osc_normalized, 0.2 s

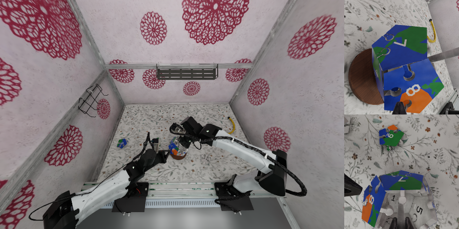R 239 11 195, 27 46 -85, 86 -51 -1, 10. L 189 80 126, 57 -69 -45, -22 -65 72, 0. Camera -56 59 799, 64 0 -77, 0 -100 0

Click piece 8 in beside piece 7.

[0.000, 0.000, -0.002, 0.000, 0.000, 0.008, 1.00, 0.000, 0.002, -0.002, 0.000, 0.000, 0.000, 1.00]
